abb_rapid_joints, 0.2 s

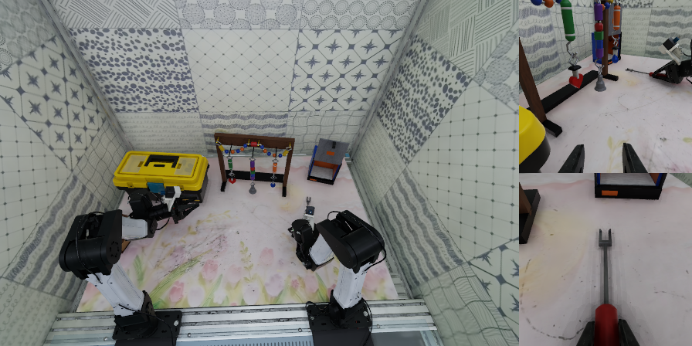R joints 23 106 18 54 36 19, 345 -259 21, 85 -26 -46, -28 -96 3, 18. L joints 8 105 39 46 74 20, 378 192 139, 39 -92 -9, -92 -39 1, 31. Camera -97 -28 876, 64 -4 -77, -4 -100 2
T_ROB_R: MoveAbsJ [22.9,106.0,17.7,54.4,36.0,19.3], vmax, fine, tool0;
T_ROB_R: g_MoveTo 17.7;
T_ROB_L: MoveAbsJ [7.5,105.1,39.0,46.1,73.6,20.1], vmax, fine, tool0;
T_ROB_L: g_MoveTo 31.1;

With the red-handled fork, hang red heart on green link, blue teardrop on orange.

T_ROB_R: MoveAbsJ [22.0,109.9,18.8,59.7,33.5,18.6], vmax, fine, tool0;
T_ROB_R: g_MoveTo 3.2;
T_ROB_L: g_MoveTo 31.5;
